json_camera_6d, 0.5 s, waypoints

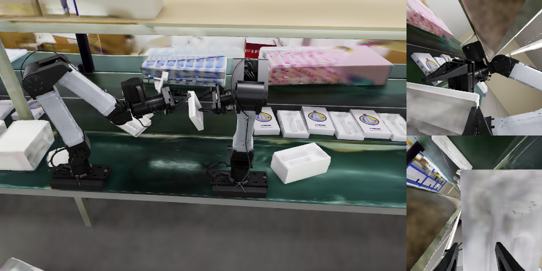R -8 -122 1073, -91 17 38, 8 96 -26, 46. L -56 -140 991, 94 -26 23, 16 -27 -95, 2. Camera 710, 0 -81 -59
{"right": {"position": [-0.008, -0.122, 1.073], "rotation": [0.410, 0.208, 0.888, 0.076, 0.963, -0.260], "gripper": 0.046}, "left": {"position": [-0.056, -0.140, 0.991], "rotation": [-0.308, -0.928, 0.207, 0.161, -0.266, -0.951], "gripper": 0.002}}

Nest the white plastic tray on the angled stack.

{"right": {"position": [-0.015, -0.118, 1.080], "rotation": [0.423, 0.204, 0.883, 0.072, 0.964, -0.257], "gripper": 0.047}, "left": {"position": [-0.056, -0.140, 0.991], "rotation": [-0.313, -0.927, 0.206, 0.158, -0.265, -0.951], "gripper": 0.000}}
